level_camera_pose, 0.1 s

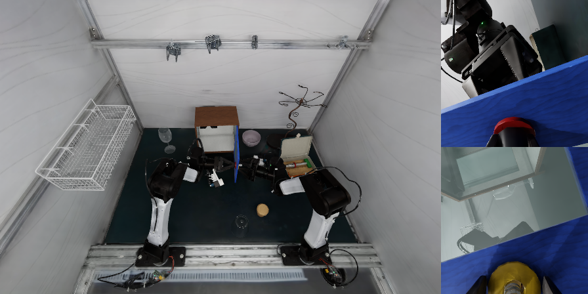R 105 750 506, -90 12 43, -2 95 -31, 48. L 65 748 507, 100 0 -3, 1 91 41, 24. Camera 883, 1 77 64, 100 -1 0
R526687377410512543498595469048 L516687377600500497501591541024

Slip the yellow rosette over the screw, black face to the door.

R526685375410512543498595470064 L516687377600500496502590543000
